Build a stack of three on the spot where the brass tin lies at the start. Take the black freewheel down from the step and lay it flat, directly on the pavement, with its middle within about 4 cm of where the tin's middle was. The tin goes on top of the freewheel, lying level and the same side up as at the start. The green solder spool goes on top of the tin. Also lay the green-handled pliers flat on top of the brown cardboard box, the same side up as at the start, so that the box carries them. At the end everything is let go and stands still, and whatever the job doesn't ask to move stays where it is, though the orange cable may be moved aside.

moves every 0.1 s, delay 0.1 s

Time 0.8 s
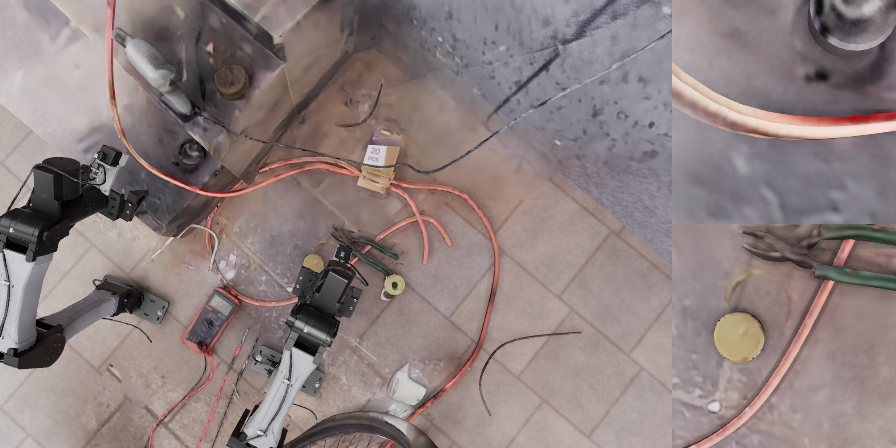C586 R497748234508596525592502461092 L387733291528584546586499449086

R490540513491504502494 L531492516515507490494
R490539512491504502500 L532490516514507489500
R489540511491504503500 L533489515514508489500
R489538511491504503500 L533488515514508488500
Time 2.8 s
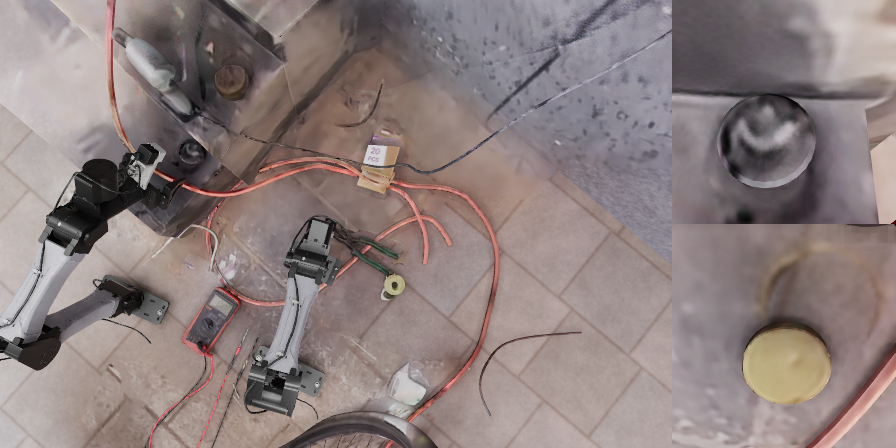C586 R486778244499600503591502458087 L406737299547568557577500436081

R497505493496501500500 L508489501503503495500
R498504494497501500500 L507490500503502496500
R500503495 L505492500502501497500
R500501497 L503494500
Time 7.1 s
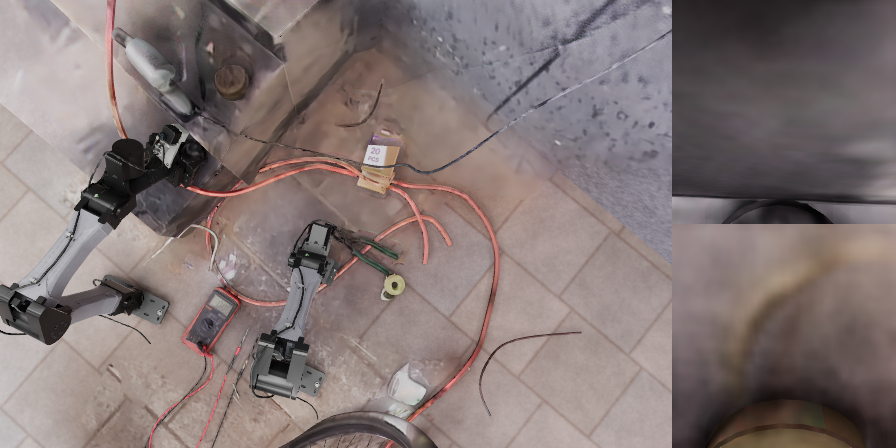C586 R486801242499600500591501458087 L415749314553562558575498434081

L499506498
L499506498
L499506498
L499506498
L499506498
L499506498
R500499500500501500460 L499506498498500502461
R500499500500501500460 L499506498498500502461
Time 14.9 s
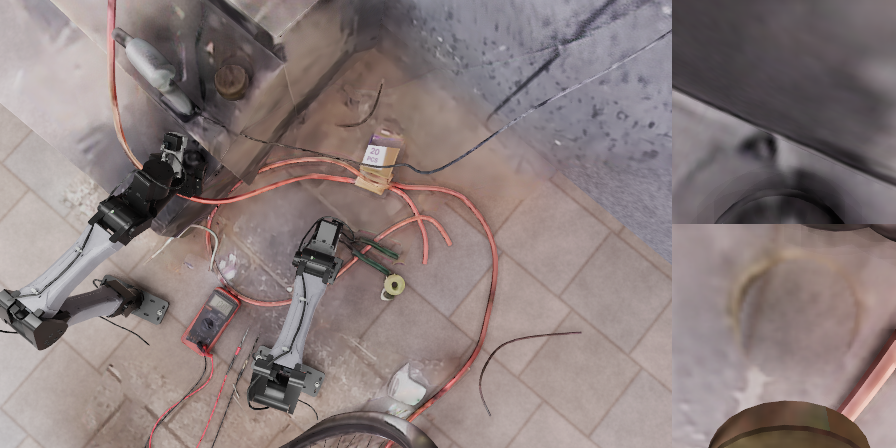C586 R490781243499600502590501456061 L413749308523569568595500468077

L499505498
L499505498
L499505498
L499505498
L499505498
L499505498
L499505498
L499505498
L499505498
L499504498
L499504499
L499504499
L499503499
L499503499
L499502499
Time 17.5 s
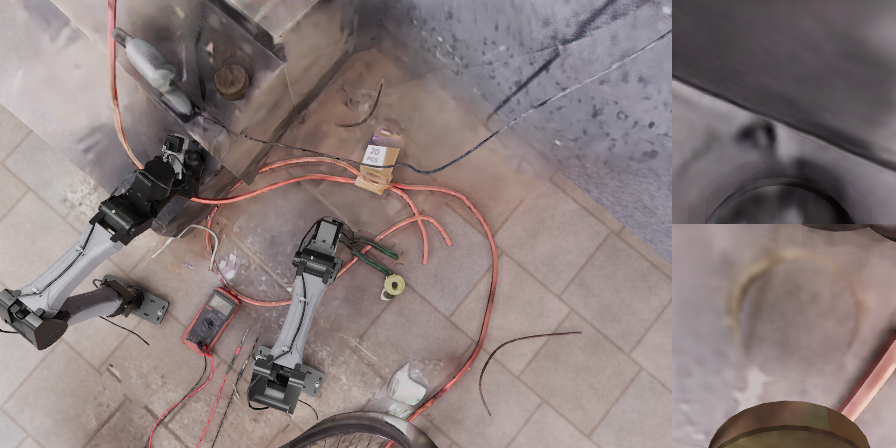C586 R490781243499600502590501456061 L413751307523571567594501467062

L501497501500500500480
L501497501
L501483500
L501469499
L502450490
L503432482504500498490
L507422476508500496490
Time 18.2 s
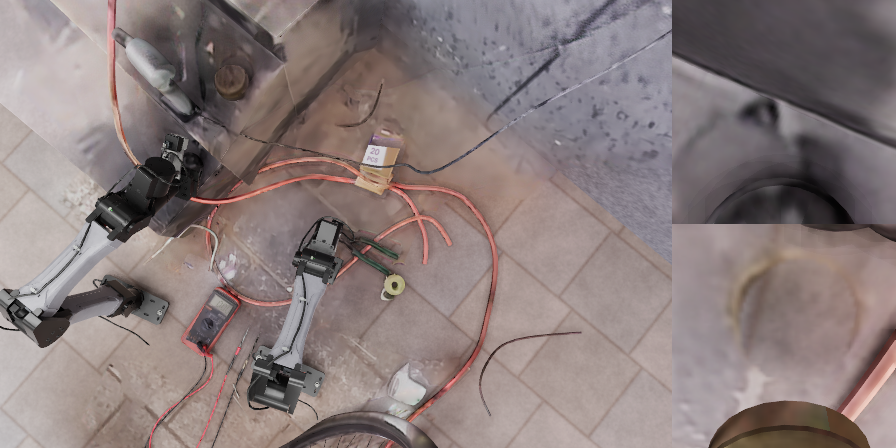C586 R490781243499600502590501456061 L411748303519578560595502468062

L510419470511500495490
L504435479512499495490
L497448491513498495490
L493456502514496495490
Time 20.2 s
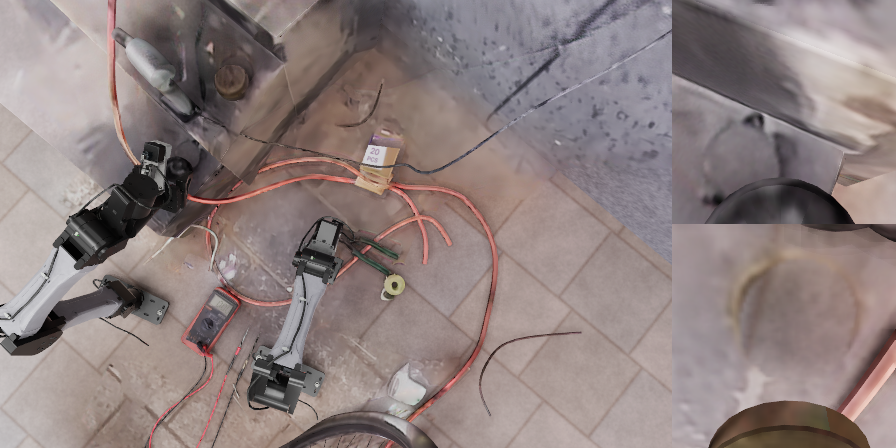C586 R490781243499600502590501456061 L414726297522570568595501468062

L500503498
L500502498
L500502498
L500502499
L500503499
L500502499
L500502499
L500502499
L500502499
L500502499
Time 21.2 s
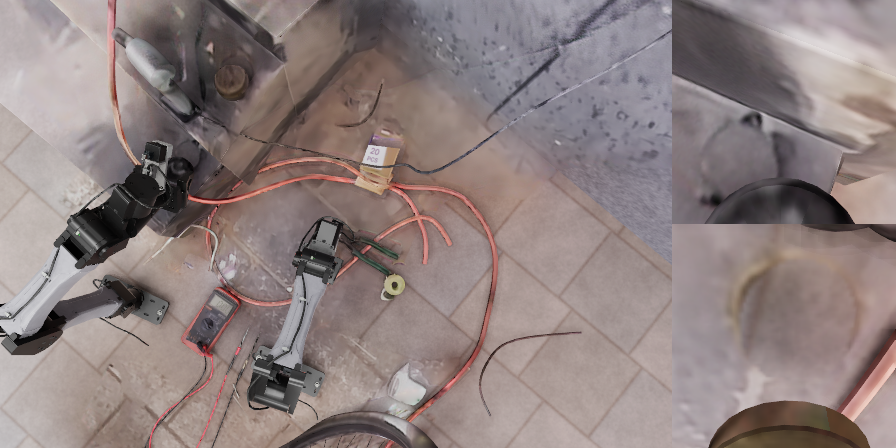C586 R490781243499600502590501456061 L414727297523570567595500468062

R512498494500497500490 L509504489499503501490
R523496488500495500490 L518507478499505501490
R534494483499492500490 L526509469499507501490
R536492480499489500490 L526509467499506500490
R534490480499486500490 L522506470500504499490
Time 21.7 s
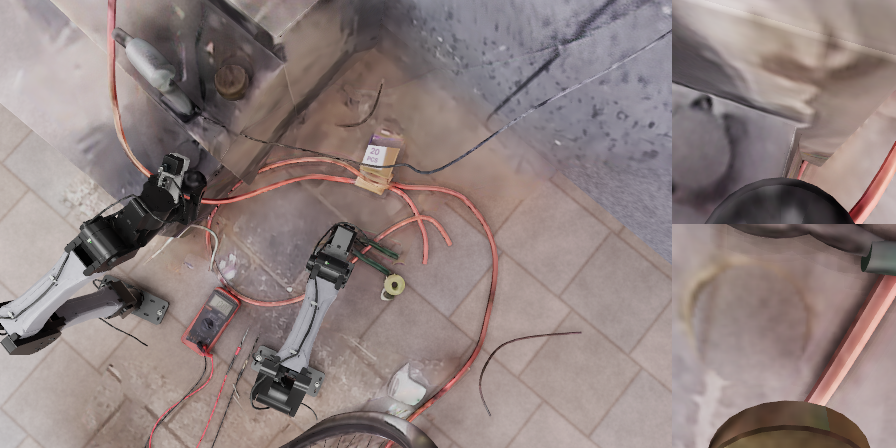C586 R501781239499600502590501457061 L424730287530573562590501456062

R534488479499484501490 L520507473501503499490
R533486479499484501490 L520510476502502499490
R533487477498483501490 L523511478503503498490
R519491483497486501490 L515504489504500497490
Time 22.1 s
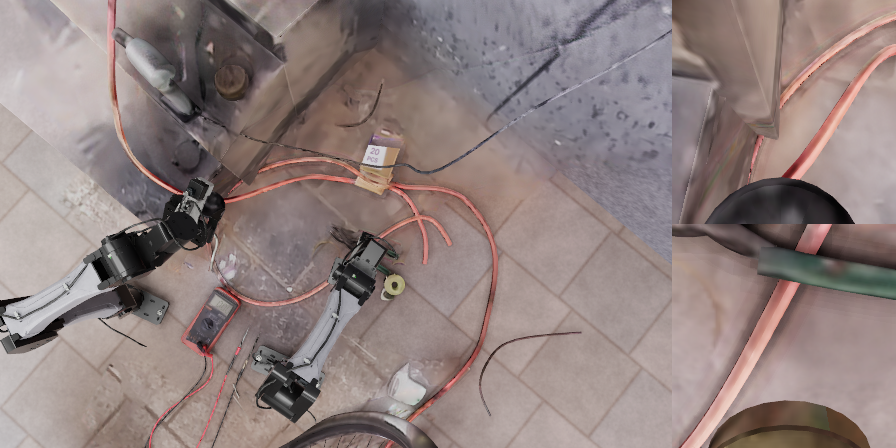C586 R514778233501600504594500466061 L432736276534575557585502447062

R517494484496486502490 L517505492504500496490
R518495483496487503490 L521509493504500496490
R523496481496487503490 L527516489504503497490
R517500483495490503490 L522512493503501497490
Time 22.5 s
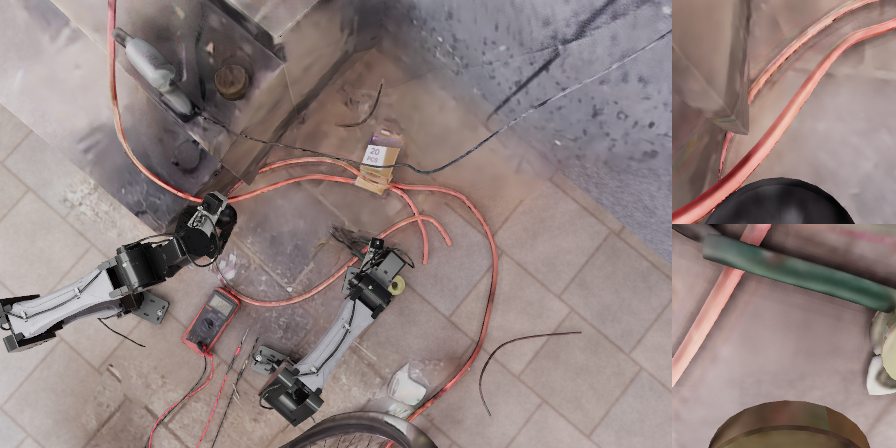C586 R521775230502600505597499474061 L437740271538574555582501442062

R504506490494492504490 L523513495503501497490
R495508495494493505490 L525514495503501496490
R494508497494495505490 L530519490503503496490
R494507497495496504490 L523514493503502497490
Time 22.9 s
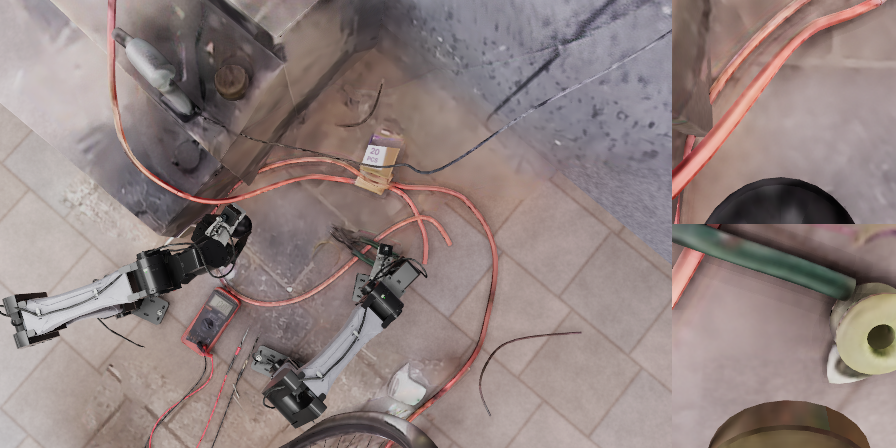C586 R526774227503600505597498478061 L445746267542574552577501436062

R494507497495497504490 L524514494503502497490
R494506497496498504490 L526513494503503496490
R496504498497498503490 L532519490503505496490
R497501499 L524515493502503497490
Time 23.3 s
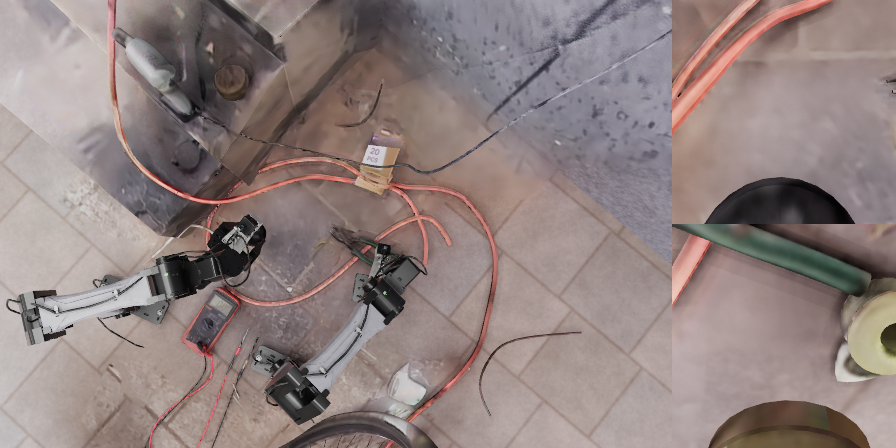C586 R525775226499600501598501480061 L452753262545574550573501432062

L525515492502504497490
L527514491502505496490
L533520486502507496490
L526517489502506498490
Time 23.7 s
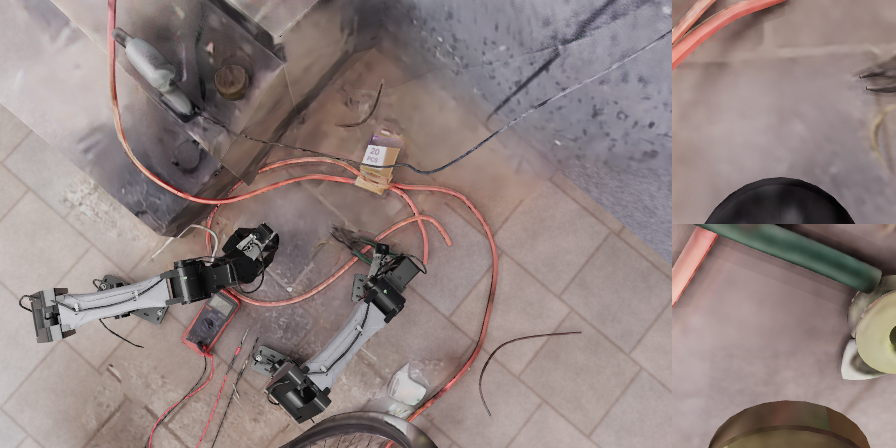C586 R524775226498600500598502481061 L460761258549573547568501427062

L527518489501506498490
L529516488501507497490
L534520485501508496490
L527514487501507497490
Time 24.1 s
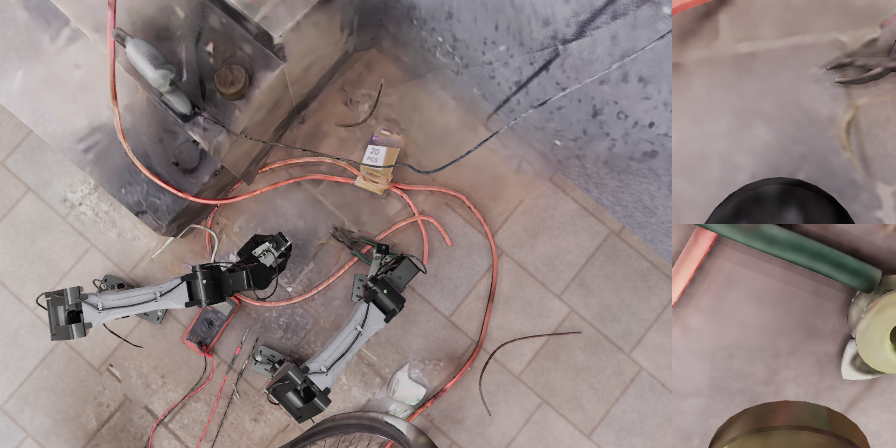C586 R524775226498600500598502481061 L467768254551574544564502423062

L527515488501507496490
L529516489501507496490
L534522486501507496490
L527518488501506497490
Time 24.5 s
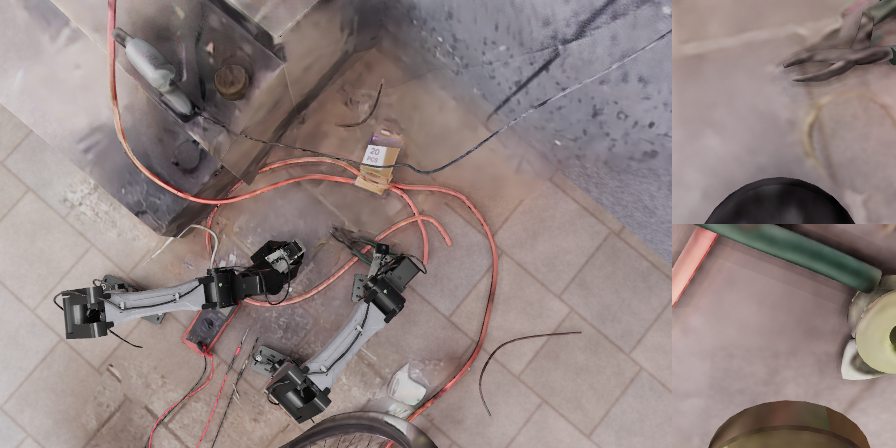C586 R524775226498600500598502481061 L473775250554574540558501419062

L525518489501505496490
L526515493501504494490
L526519494501503494490
L522520493501503496490
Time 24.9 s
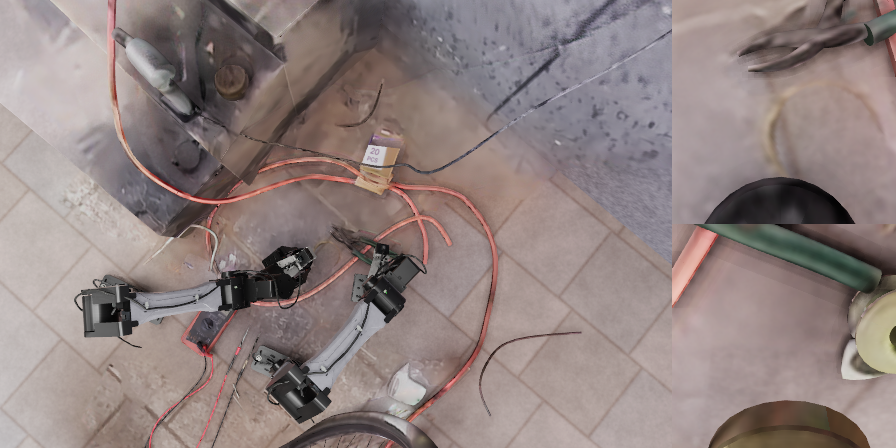C586 R524775226498600500598502481061 L479785247556574537554502416062

L518517494501502496490
L516511496501501495490
L514509498501500495490
L511509499501500496490
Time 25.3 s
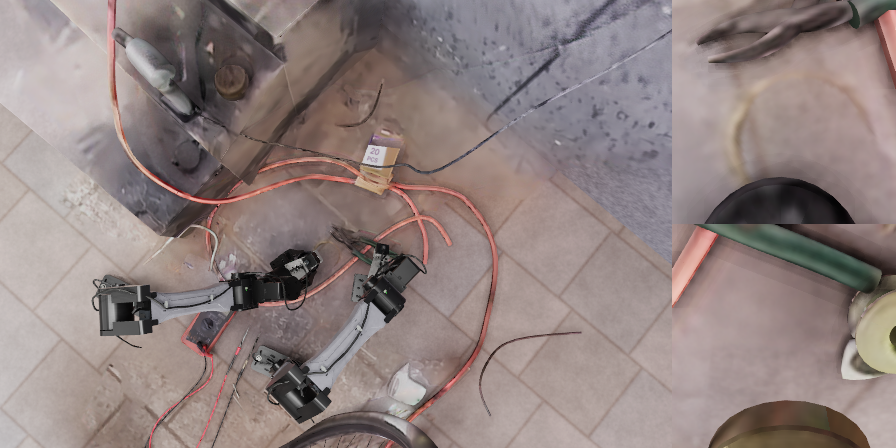C586 R524775226498600500598502481061 L483792245557574536552501415062

L509509499
L508509499
L507509499
L505507499
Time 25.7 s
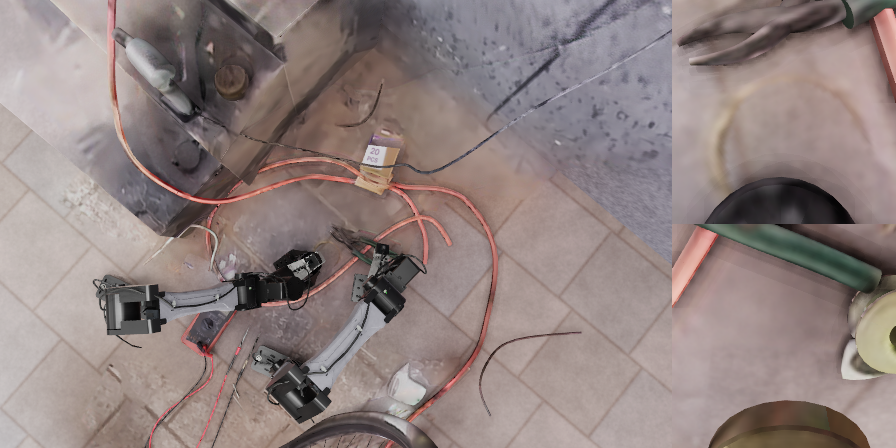C586 R524775226498600500598502481061 L484795245558573536552501414062

L505507499
L505507499
L504507500
L503505500
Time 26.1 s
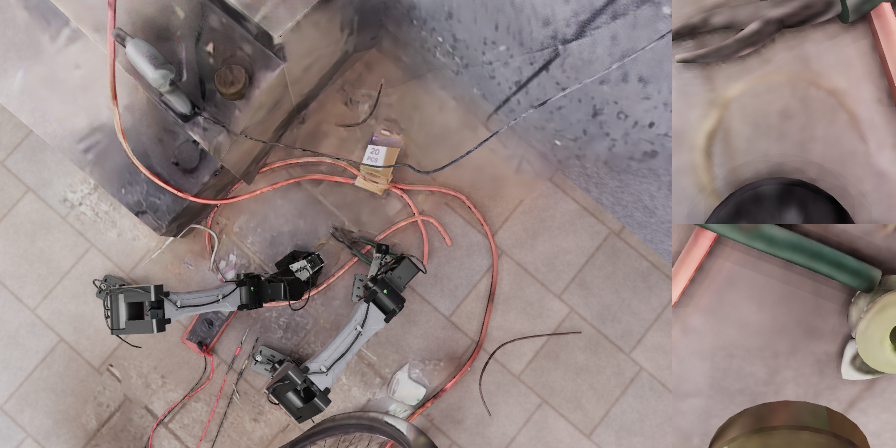C586 R524775226498600500598502481061 L485797244559573535551500414062

L502502501
L502501501
L502502501
L502502500
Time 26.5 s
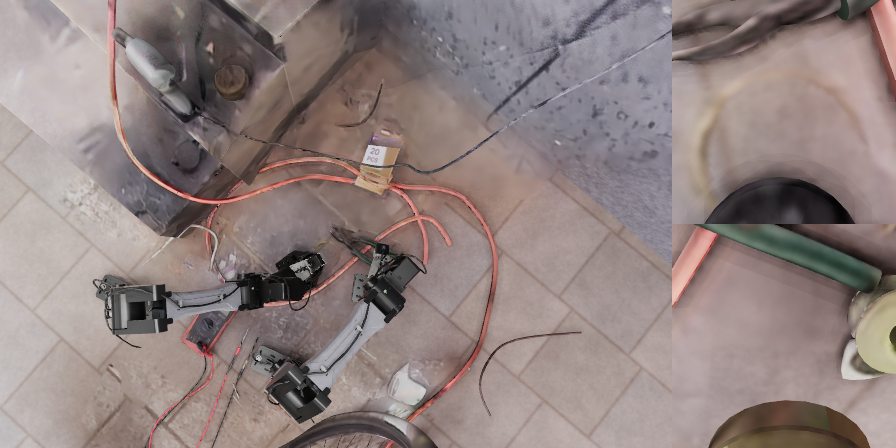C586 R524775226498600500598502481061 L485797244559573535551500414062

L501502501
hold
hold
hold
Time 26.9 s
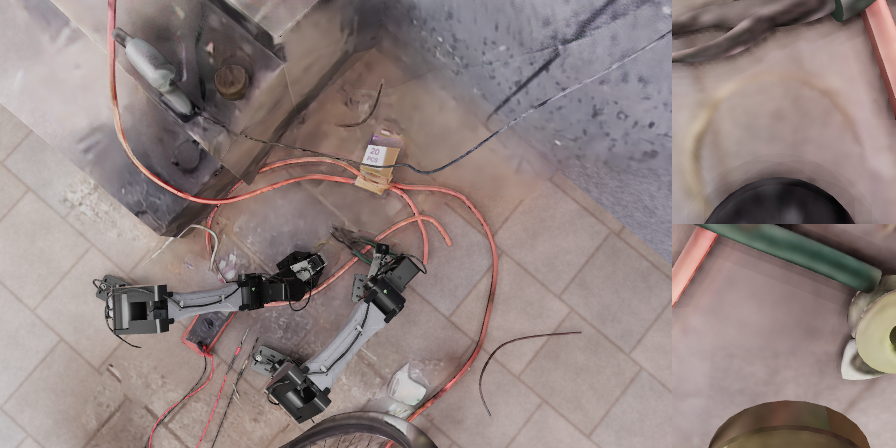C586 R524775226498600500598502481061 L486798244560572535551500414062

L499501502
hold
hold
hold
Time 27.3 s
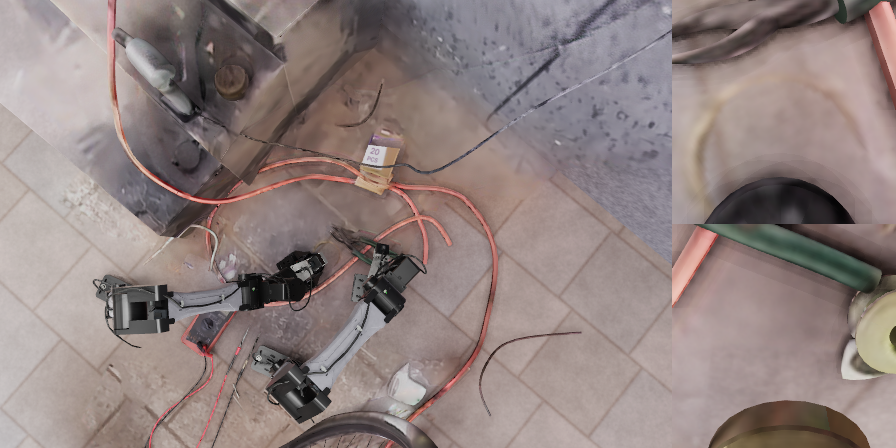C586 R524775226498600500598502481061 L486798244560572536551501414062

L499500500500499500518
L499500500500499500518
L500500500500500500515
L498502499
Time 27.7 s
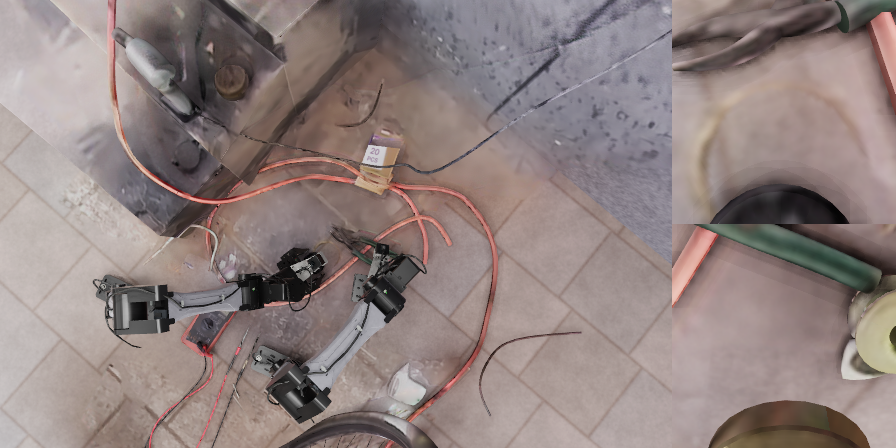C586 R524775226498600500598502481061 L486797244560570537552501415079

L497503498
L497503498
L492490495
L486478492
L477466492
L472452494
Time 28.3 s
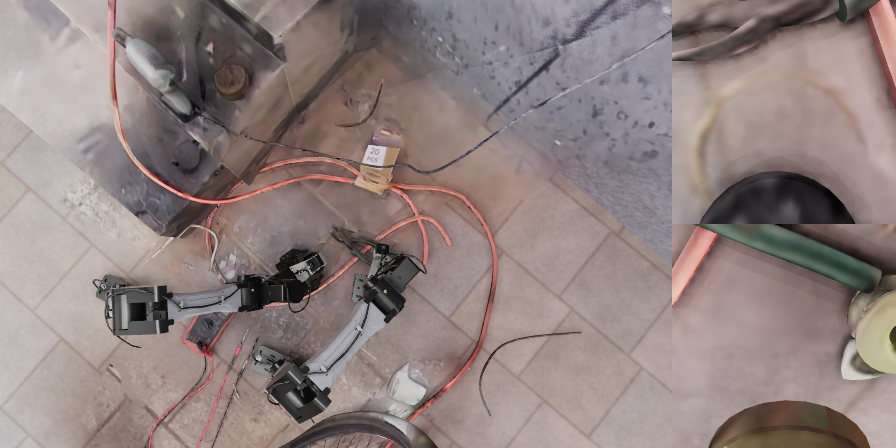C586 R524775226498600500598502481061 L483796243559572537551502414079

L471446497499500499500
L478461499
R492501504 L472472502499501503500
R483501508 L465479505499502504500
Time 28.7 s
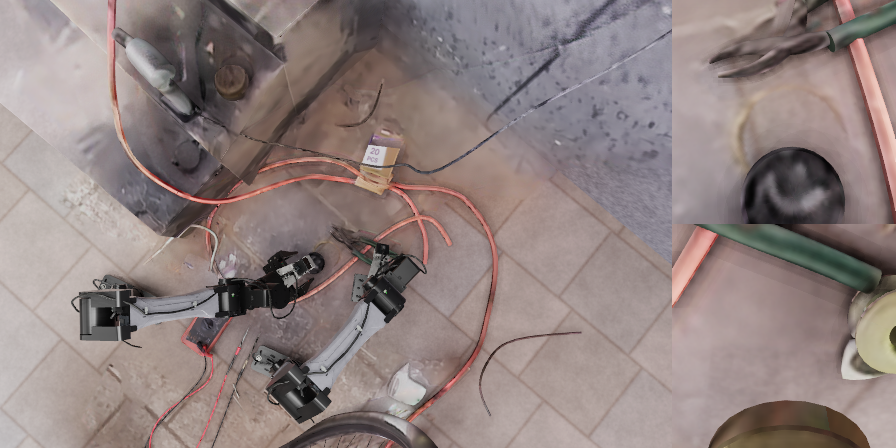C586 R524775226498600500598502481061 L479782242562569537552499414079

R474502511 L457475507499503505500
R478502507 L468474505499504502500
R473502507500503499490 L470471507500504501507
R467502509501504499490 L467474506499506502507
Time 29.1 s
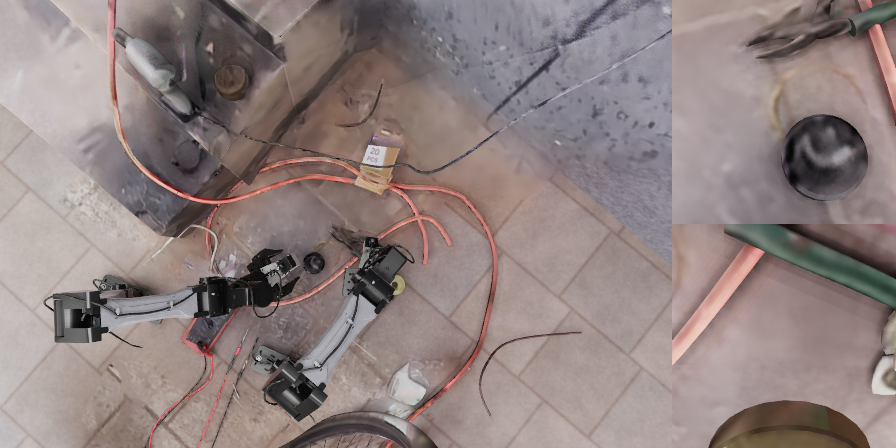C586 R518776230498600499599502484061 L470776244561570537552500414081

R459503513501504499490 L459475506499506504500
R467503510501504499490 L467477505499506503500
R470503511502505499490 L468476504499506503500
R468504511501506499490 L466479503499507504500
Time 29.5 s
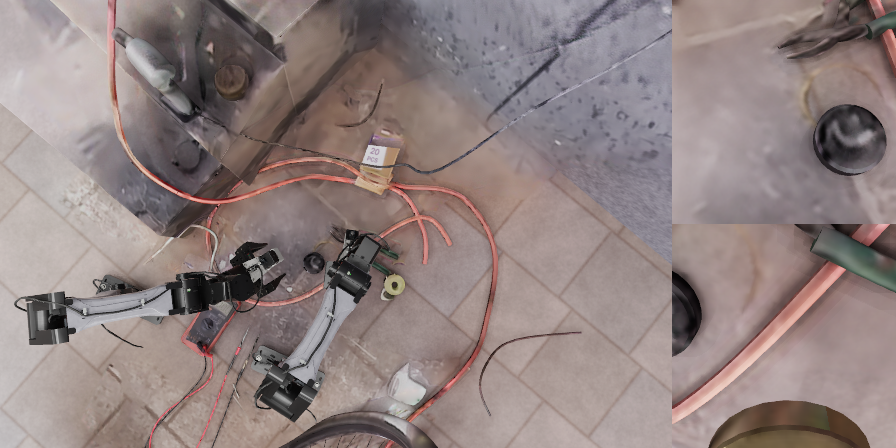C586 R506776235498600499599502486061 L461767247563569536551500414086

R465504512501505499490 L461480503499507505500
R467503511501504499490 L465481502499506504500
R474503508502505499490 L470484500499506503506
R480503505502506499490 L474490498499506504506
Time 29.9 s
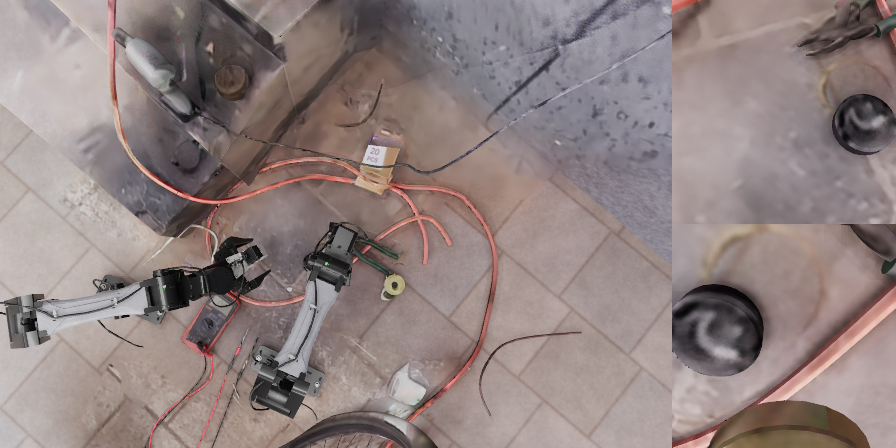C586 R495777239498600499599502485061 L452759249563569535549500413088

R483503504502505499490 L476493498498506504500
R484503504501504499490 L479492498498506503500
R487503503501504499490 L481492498498505503500
R489503502501504500490 L483493497499505502500
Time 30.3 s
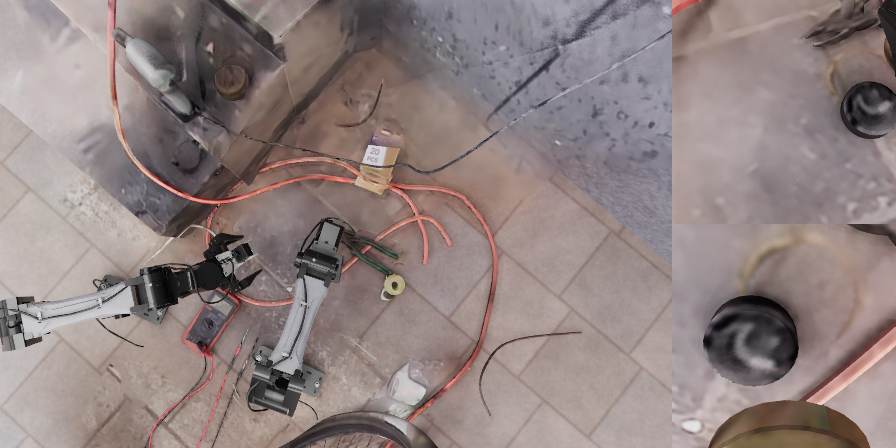C586 R490777241498600499599501484061 L448757250563570534547500412091

R490503502501503500490 L485493497499505502500
R491503502501503500490 L485492497499505502500
R490503502 L485492498499504502500
R491503502 L487492497499504501500
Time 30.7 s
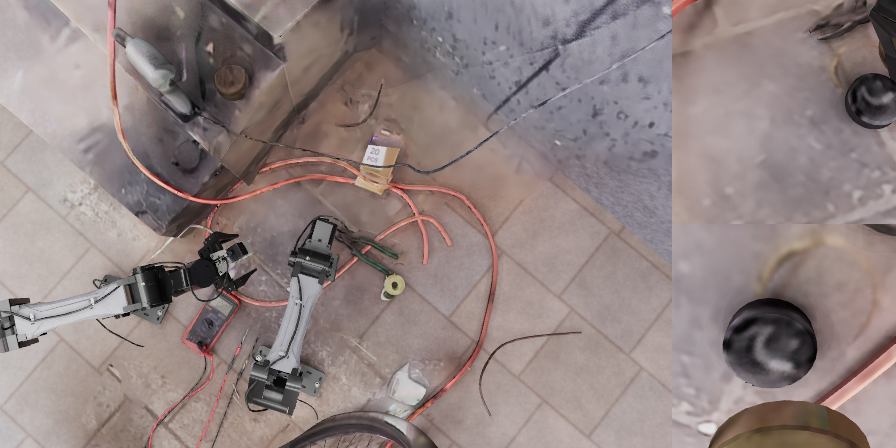C586 R488777242499600499598501483061 L445757251562571533546501411091

R494503501 L490492497499504500500
R496503501 L492493496499504500500
R498503500 L493494496499504500500
R498503500 L493495496499504500500
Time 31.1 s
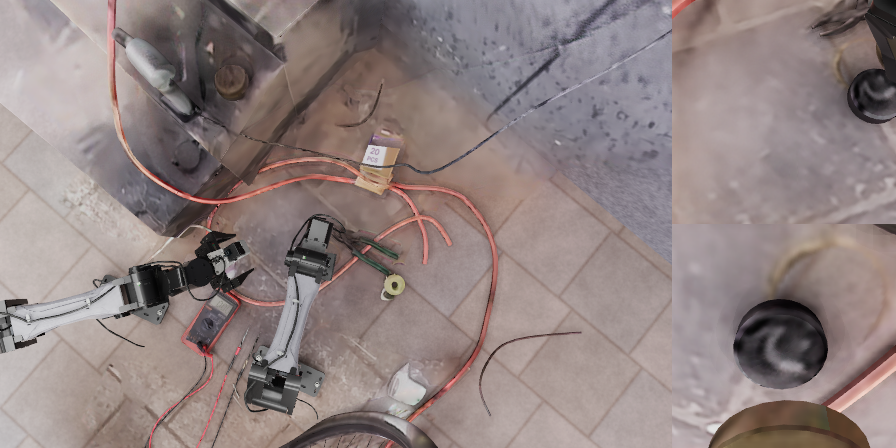C586 R487777242499600499598501482061 L444756251562571533546501411091

R498503500 L494494497499504500500
R498503500 L495495497
R498503500 L497498498
R498502499 L499499498
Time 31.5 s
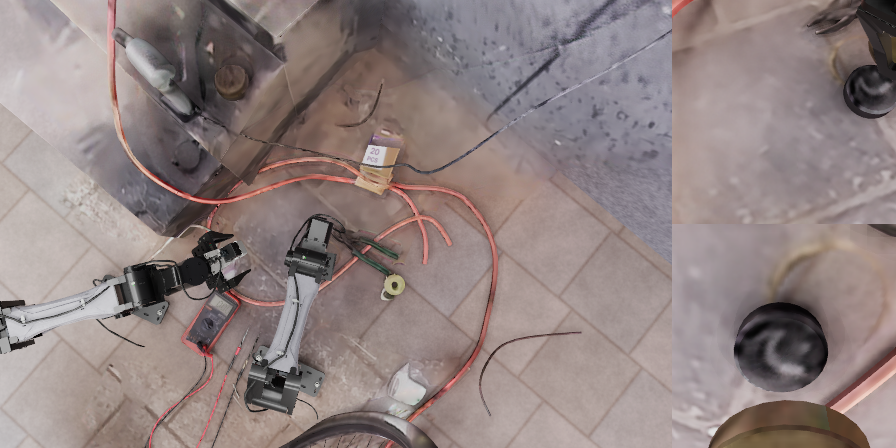C586 R487777243499600500598501481061 L443755250563571531544500410091

hold
hold
L501498501
L501497501
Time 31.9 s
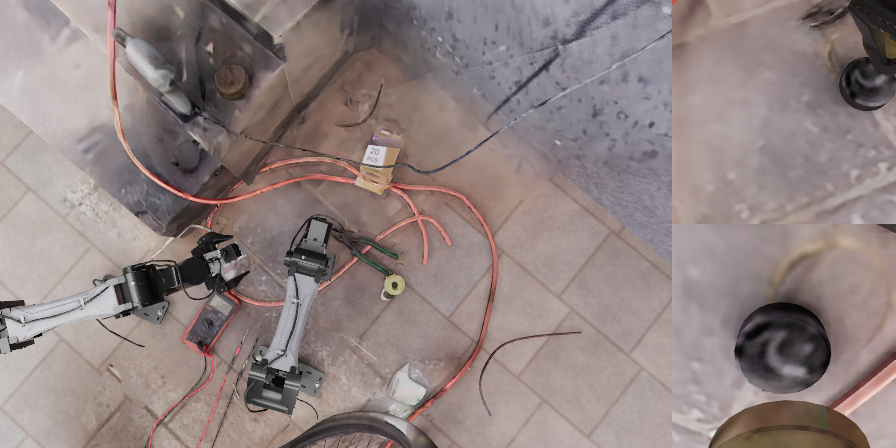C586 R486778243499600500598501480061 L442755250563572529542500409091

L501497501
L501497501
L501498501
L501498501
L501498501
R499515501 L501498501
R498527502 L501498501
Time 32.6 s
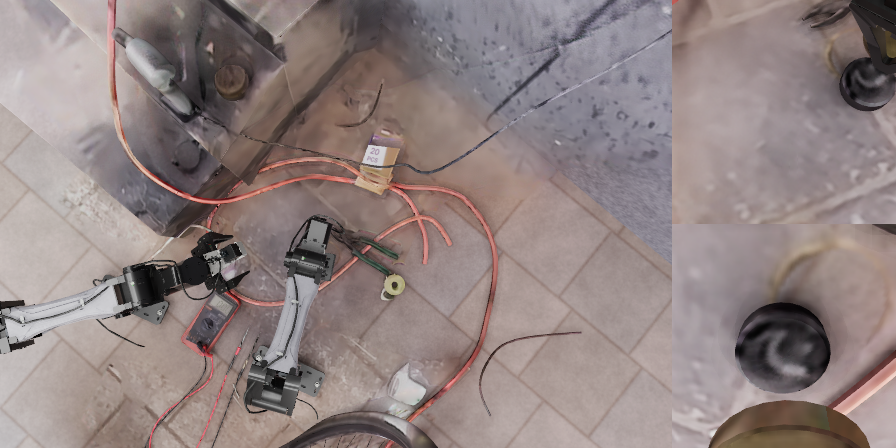C586 R486778242499600500598501480061 L442755250563572529542500409091

R499529503 L501498501
R500527507 L501498501
R502526509 L501498501
R501527507 L501498501
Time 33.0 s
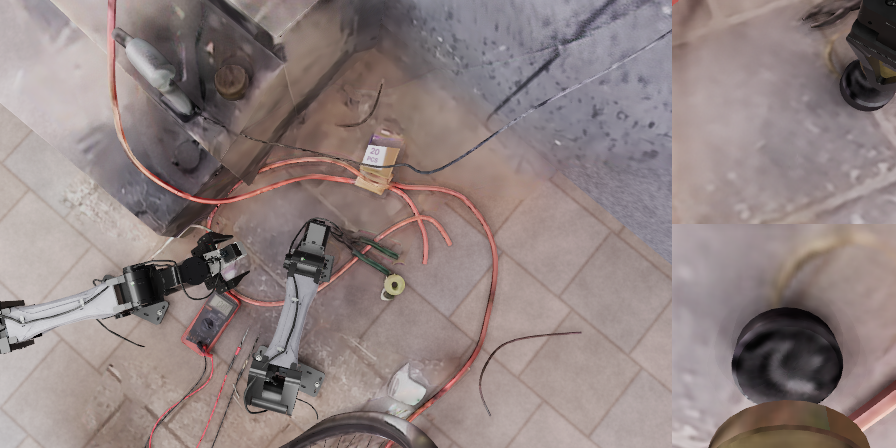C586 R485784242499600501598501481061 L442755250563572529542500409091

R501527505 L501498501
R501526504 L501498500
R501523503 L501498500
R500522503 L501498500
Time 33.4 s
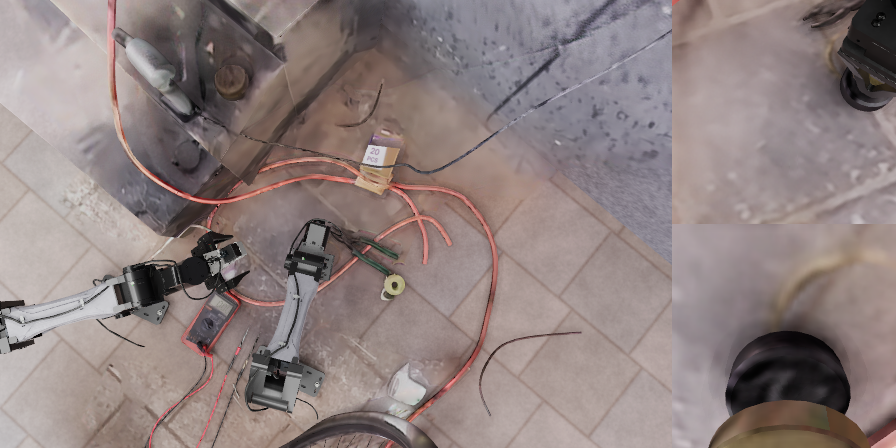C586 R485789243499600502598501481061 L442755250563572529543500409091

R500520502 L501498500
R500520501497500500490 L501498500
R500521500497500500490 L501499500
R500518500497500501490
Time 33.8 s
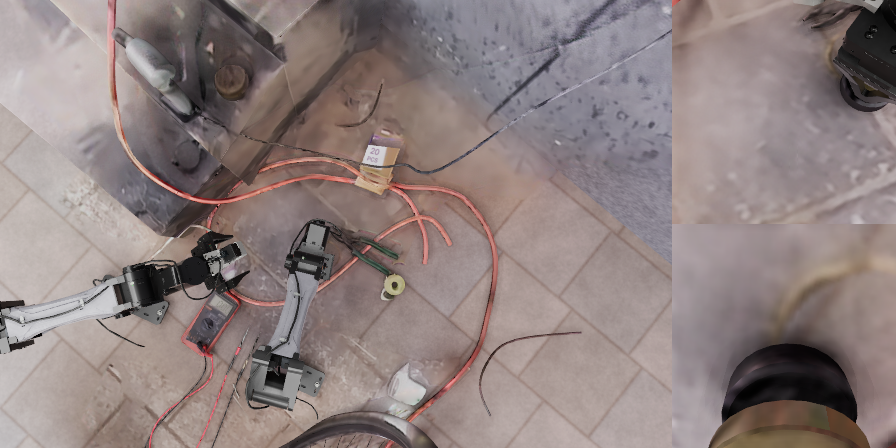C586 R485792243500600503598501481061 L442755250563572529543500409091

R501516500496501501490
R501513500496501501490
R501512500496501501490
R501511500497501501490
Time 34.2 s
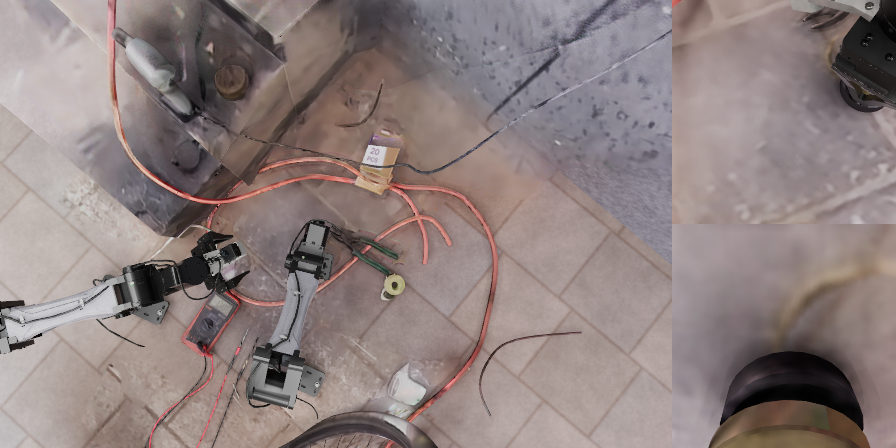C586 R485793243499600502598501481061 L442755250563572529543500409091

R501511500497501501490
R501509500
R501505501
hold
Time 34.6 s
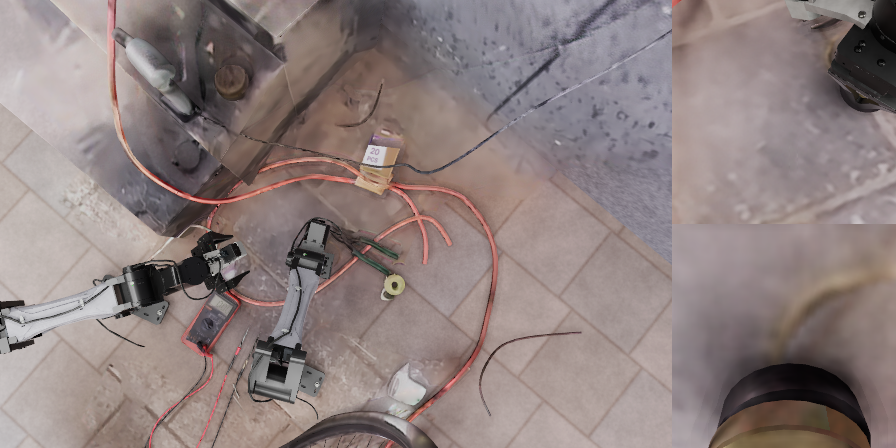C586 R485796243499600500598501481061 L442755250563572529543500409091

hold
hold
R501500501500500500521
R501500501500500500521
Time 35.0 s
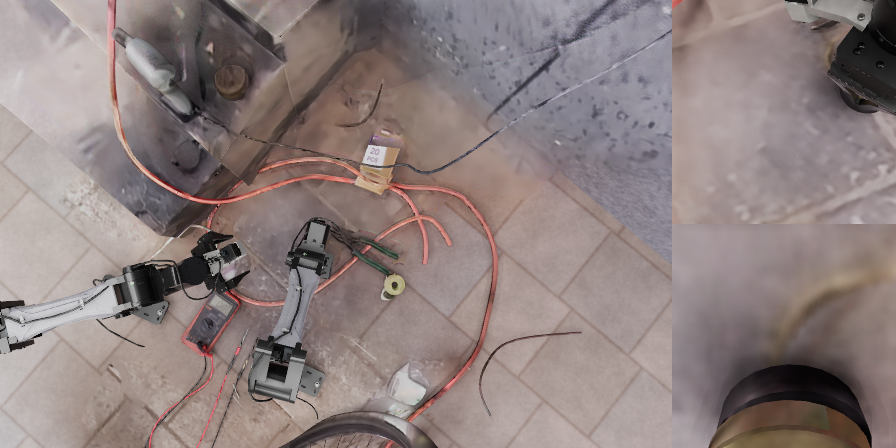C586 R485796243499600500598501481064 L442755250563572530543500409091

R500499501500500499516
R500498502
R501497502
R501497502
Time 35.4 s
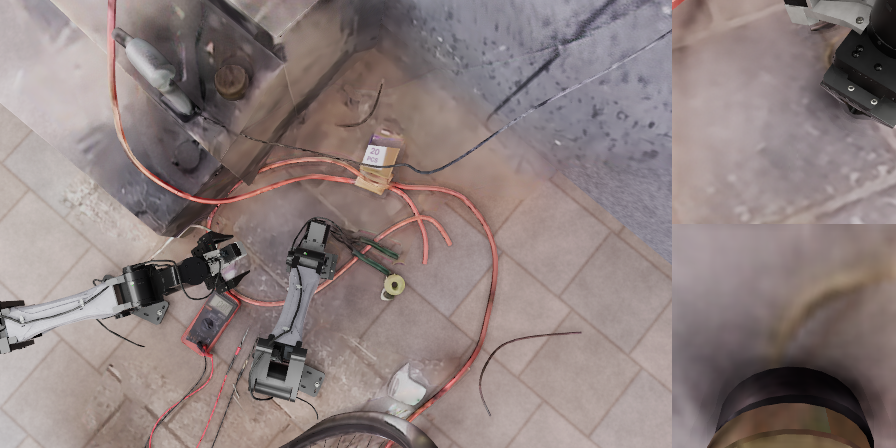C586 R485797243499600499598501480080 L442755250563572530543500409091

R501484501
R501471501
R511456496
R521446486
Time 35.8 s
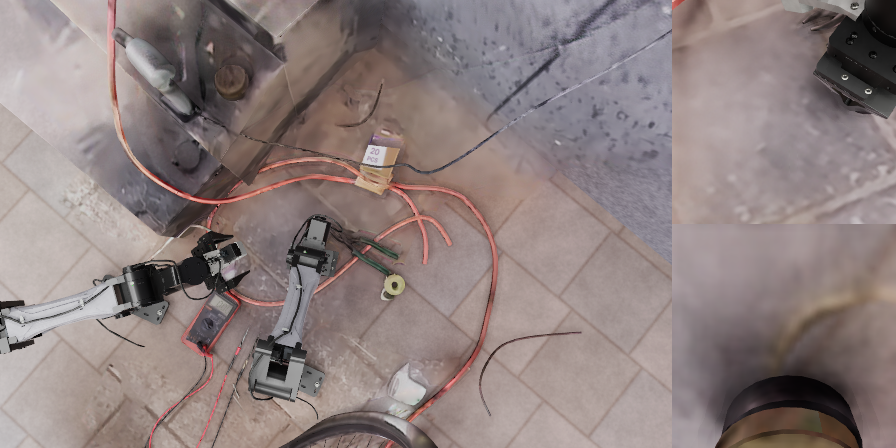C586 R486792247499600502598501480080 L442755250563572530543500409091

R531455478497499501500
R538469472496498501500
R538483469495495501500
R536489471495494501500
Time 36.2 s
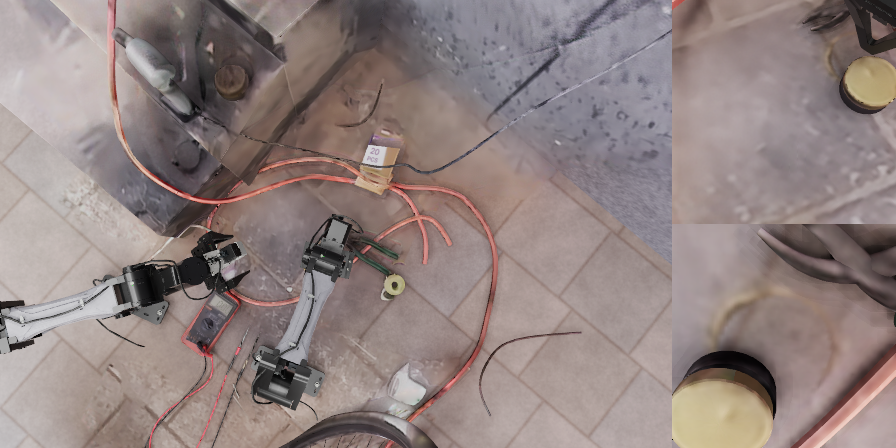C586 R499782244500600503597501475080 L442755250563572530543500409091

R537488475497493501500
R538489478497493501500
R538492479497493502500
R537496479496493502500
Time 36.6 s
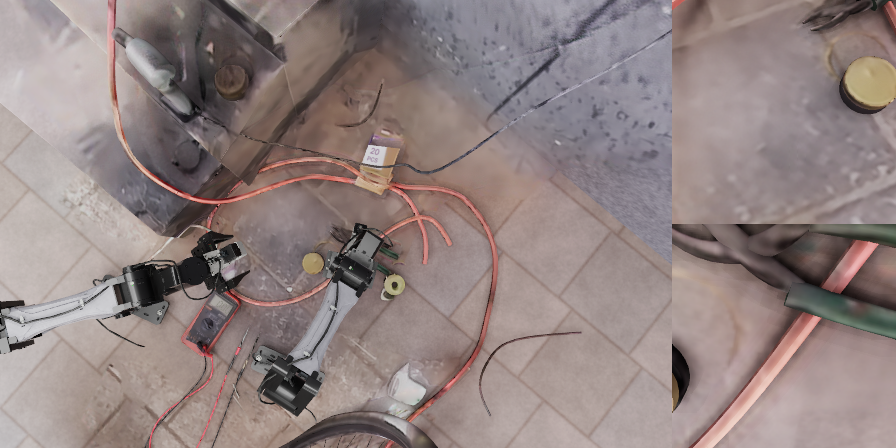C586 R512778239502600505597500475080 L442755250563572530543500409091

R535500479495493503500
R535499479495493504500
R534499480495493504500
R529499481495493504500
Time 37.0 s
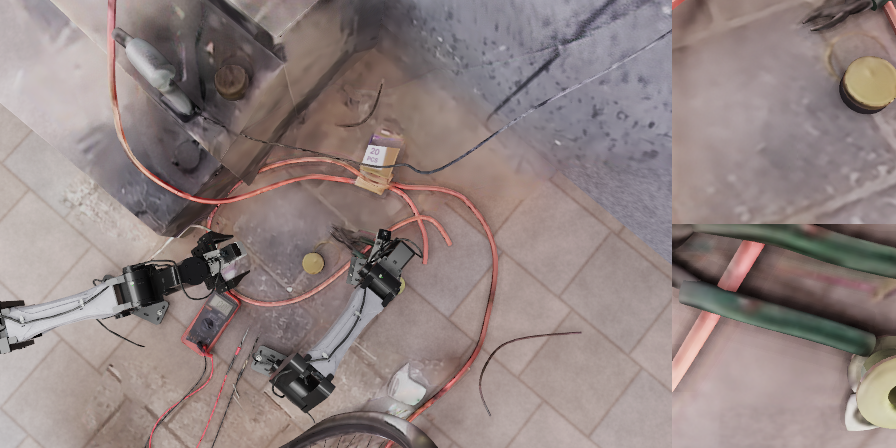C586 R529777235502600505597499475080 L442755250563572530543500409091

R519500482495493504500
R513500484496494504500
R510500485496494504500
R509500486496495504500
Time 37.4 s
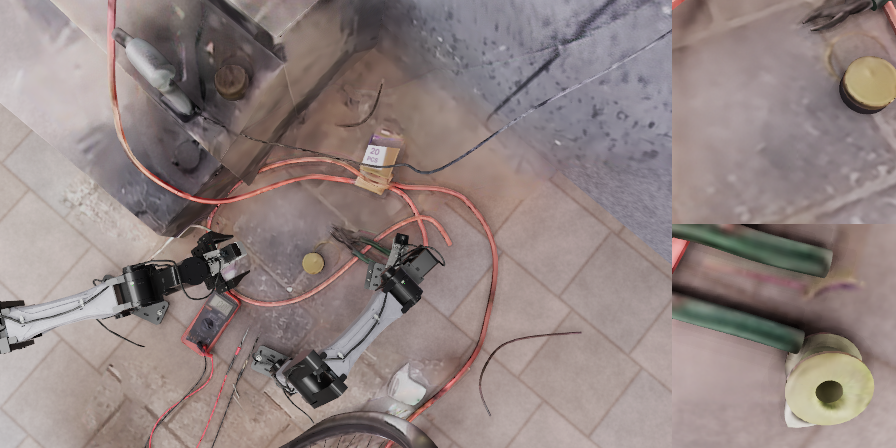C586 R537777233503600504597498477080 L442755250563572530543500409091

R507501487496496504500
R504502488496496505500
R502502489496496505500
R502502489496496504500
